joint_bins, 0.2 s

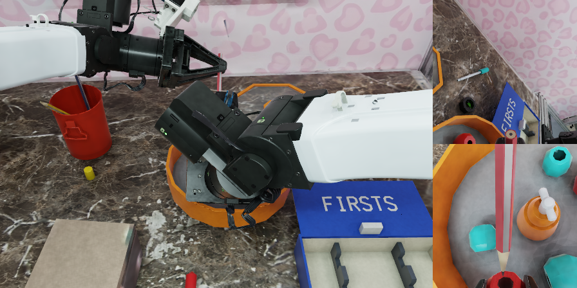R joints 54 102 72 -32 25 49, 306 -5 112, 60 11 -79, 1 -99 -13, 27. L joints -19 123 100 -10 68 -21, 450 -11 219, 1 -98 -21, -61 -17 77, 6. Camera -56 19 543, 71 -4 -70, -6 -100 0

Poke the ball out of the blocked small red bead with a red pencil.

128 128 128 128 128 128 40 128 128 128 128 128 128 0
